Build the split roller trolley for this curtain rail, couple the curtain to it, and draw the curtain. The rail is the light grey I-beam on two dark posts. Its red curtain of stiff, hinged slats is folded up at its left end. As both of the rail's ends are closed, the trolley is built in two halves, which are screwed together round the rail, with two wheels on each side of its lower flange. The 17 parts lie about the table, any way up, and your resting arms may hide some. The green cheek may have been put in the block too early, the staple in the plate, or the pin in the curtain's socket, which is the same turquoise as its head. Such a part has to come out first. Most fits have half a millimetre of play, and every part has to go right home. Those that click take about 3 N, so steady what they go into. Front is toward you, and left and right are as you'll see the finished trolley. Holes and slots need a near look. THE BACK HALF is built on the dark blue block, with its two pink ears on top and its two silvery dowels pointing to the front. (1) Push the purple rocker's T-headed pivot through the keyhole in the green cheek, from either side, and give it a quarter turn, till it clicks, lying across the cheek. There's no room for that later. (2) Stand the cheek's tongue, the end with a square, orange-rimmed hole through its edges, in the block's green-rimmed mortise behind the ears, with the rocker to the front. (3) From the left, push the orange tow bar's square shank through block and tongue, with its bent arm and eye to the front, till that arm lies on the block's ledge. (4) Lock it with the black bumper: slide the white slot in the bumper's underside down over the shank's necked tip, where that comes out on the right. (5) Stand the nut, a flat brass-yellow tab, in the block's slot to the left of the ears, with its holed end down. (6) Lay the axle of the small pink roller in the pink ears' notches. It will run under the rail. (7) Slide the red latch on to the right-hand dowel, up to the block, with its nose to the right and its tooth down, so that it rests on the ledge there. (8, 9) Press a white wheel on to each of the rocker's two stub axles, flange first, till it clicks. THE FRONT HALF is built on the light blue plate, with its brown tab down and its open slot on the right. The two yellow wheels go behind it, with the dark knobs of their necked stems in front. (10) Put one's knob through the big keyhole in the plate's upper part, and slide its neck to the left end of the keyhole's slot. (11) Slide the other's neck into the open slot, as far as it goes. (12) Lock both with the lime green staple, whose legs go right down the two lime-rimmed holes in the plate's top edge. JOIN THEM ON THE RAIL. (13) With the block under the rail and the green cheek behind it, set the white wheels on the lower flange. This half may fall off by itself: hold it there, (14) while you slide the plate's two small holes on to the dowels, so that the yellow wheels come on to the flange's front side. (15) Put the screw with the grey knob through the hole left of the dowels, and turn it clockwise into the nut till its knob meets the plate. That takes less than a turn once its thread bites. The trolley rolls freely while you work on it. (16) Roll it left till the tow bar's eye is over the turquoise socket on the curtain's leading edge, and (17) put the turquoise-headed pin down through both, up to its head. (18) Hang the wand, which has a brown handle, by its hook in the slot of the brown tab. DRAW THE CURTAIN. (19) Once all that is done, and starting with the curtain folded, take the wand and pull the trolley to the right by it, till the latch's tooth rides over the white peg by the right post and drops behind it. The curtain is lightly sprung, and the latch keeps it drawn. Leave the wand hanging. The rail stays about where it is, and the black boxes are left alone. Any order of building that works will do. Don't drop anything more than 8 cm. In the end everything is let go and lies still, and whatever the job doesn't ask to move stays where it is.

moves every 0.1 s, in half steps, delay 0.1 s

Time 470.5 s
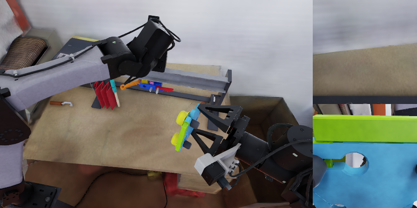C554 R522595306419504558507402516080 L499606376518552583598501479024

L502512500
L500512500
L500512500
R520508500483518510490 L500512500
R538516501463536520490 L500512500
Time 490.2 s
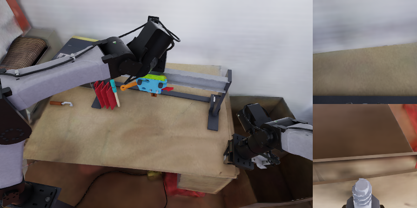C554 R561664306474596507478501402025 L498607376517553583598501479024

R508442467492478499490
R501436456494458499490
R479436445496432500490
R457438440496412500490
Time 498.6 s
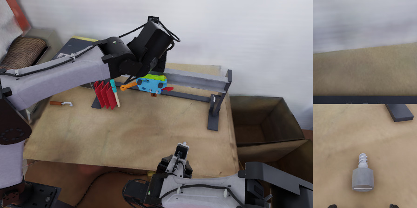C554 R520660306533550580593500462049 L498607376517553583598501479024

hold
hold
hold
R499512522502498500500
R498522546504496502500
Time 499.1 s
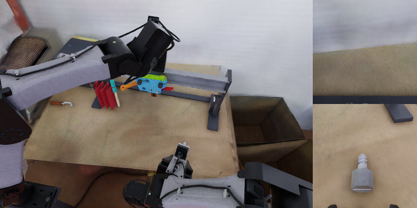C554 R520661306532549581593501463049 L498607376517553583598501479024

R506528553
R511526554502500498500
R509518541
R508514529500500496500
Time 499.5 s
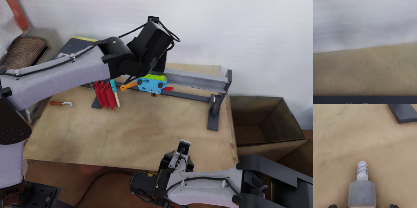C554 R523664312532549581593501462049 L498607376517553583598501479024

R508510519
R504504513
R503502510
R503502508
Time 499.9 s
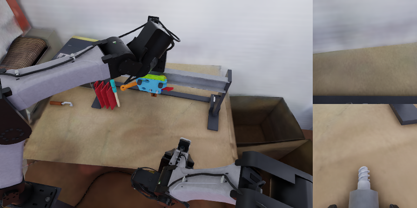C554 R523665313532548581593501463049 L498607376517553583598501479024

R503502508
R503502508
R503502506
R501500504
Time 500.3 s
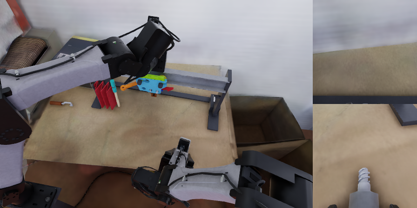C554 R524666314533548581593499463049 L498607376517553583598501479024

hold
hold
R498500502500500502462
R498500502500500502462
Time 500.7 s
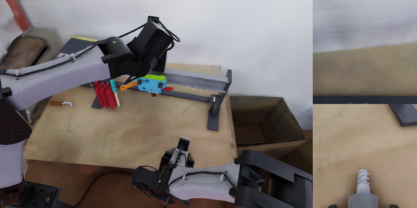C554 R524666314533548581593499463028 L498607376517553583598501479024

R498500500500500502480
R498500500500500502487
R500500500500500500487
R500500500500500500487
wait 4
R502488498
R504478499499500496490
R496462501500500502490
R487446504501498506490
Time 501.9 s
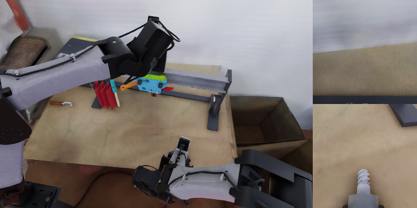C554 R524665314533548581593498463025 L498607376517553583598501479024

R474428511508494529490
R464412514516490552490
R449404522523488575490
R432410530525486590490
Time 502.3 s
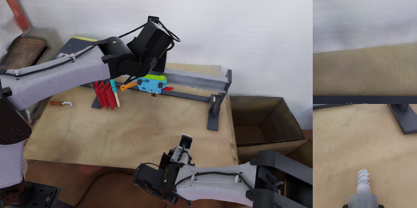C554 R523657315524547585593514466025 L498607376517553583598501479024

R404416545526484600490
R387416552527480606490
R371406563528478612490
R365394566532476615490
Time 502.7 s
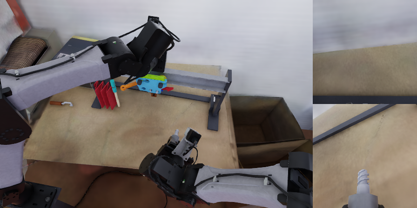C554 R511649324499540592577559475025 L498607376517553583598501479024

R362390572534476617490
R364400572536474613490
R374406573536472613490
R384394572540472618490
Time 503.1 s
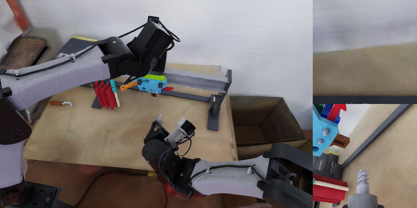C554 R498644334483525595550586487025 L498607376517553583598501479024

R408396561537474607490
R427404549535476595490
R447422538526480568490
R459438535518482547490
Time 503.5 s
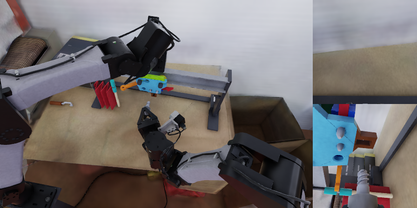C554 R490640345475504597514599500025 L498607376517553583598501479024

R465442522514484532490
R469446510511484526490
R468454498509482521490
R467458494509482521490
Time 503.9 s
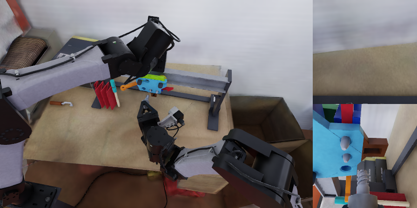C554 R490638348476502597510599501025 L498607376517553583598501479024

R468458494510482519490
R468458494510482519490
R472462495508484517490
R478472495506488513490
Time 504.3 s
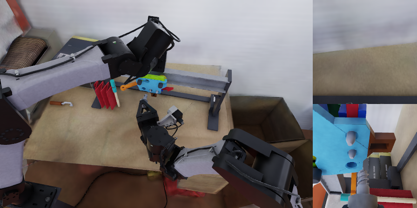C554 R487635348472498596505600504025 L498607376517553583598501479024

R486482496505492507490
R492492497
R496498500
hold
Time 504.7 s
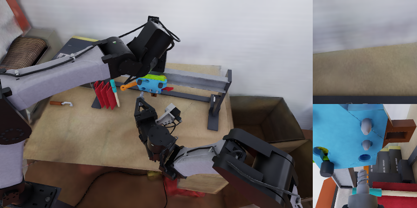C554 R486633347468494595500600506025 L498607376517553583598501479024

R500504500
R500506500
R502506500
R502506502
R502504500
R502504500
hold
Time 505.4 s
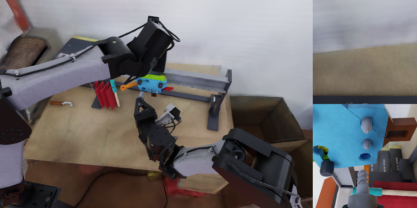C554 R485633347468494595501600506025 L498607376517553583598501479024

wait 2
R501502508498498498490
R502502514498496500490
R502502518
R504502521
R502504516
R501508512
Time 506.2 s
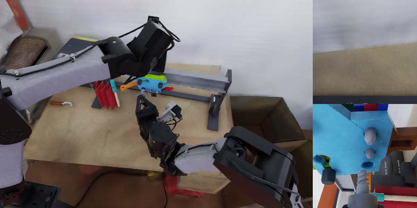C554 R487632350468494595500600507025 L498607376517553583598501479024

R497508508496496498490
R495508505
R496508503
R496510501
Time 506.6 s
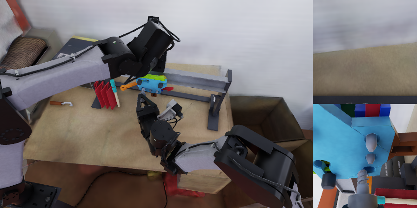C554 R487632351468493594500600507025 L498607376517553583598501479024

R496510501
R496510501
R498508502
R498506502
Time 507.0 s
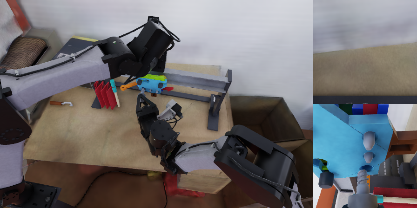C554 R486633351467495594501600506025 L498607376517553583598501479024

hold
hold
hold
hold
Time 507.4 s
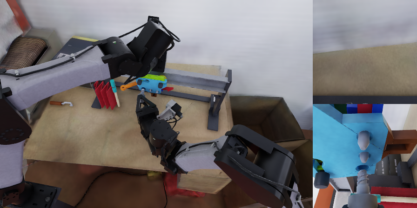C554 R486633351466496594501600505025 L498607376517553583598501479024

R501500506
R501502510500500498490
R502502514
R506500519
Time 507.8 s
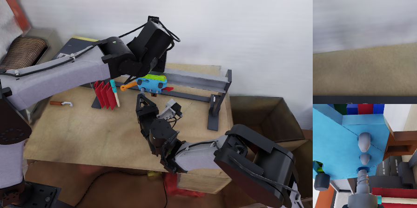C554 R487633352466496594501600505025 L498607376517553583598501479024

R504500513
R503500508
R500500500
R499500496
